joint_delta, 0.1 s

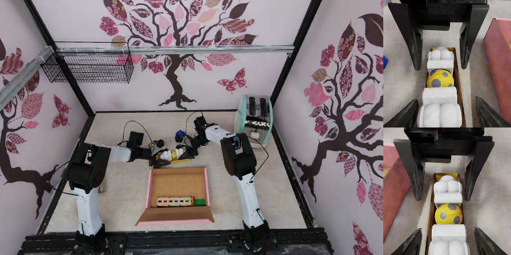R joints 21 134 99 -41 -53 -74, 406 -10 48, -13 80 -59, 98 18 2, 67. L joints -15 119 63 4 55 46, 388 55 39, 13 -88 -46, -99 -15 1, 73. Camera -143 -54 879, 65 -2 -76, -3 -100 0

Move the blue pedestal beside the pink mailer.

R467489528415496459501 L541451506402511550501
